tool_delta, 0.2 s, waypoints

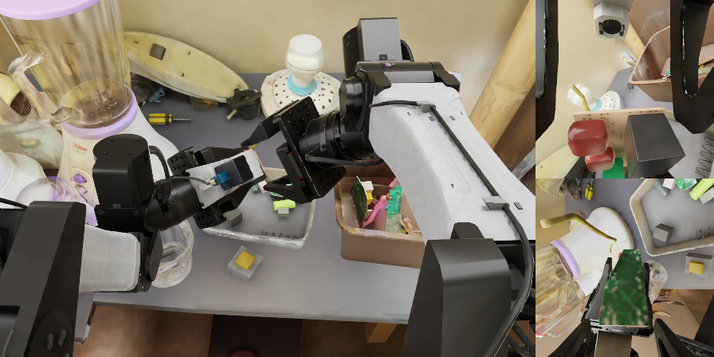R -7 461 389, -69 67 28, 45 70 -55, 58. L -30 510 425, 75 19 63, 41 61 -67, 39. Camera 665, 0 78 62, 100 0 0

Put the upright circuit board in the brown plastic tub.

R505501507499503500495 L500500500500499501495
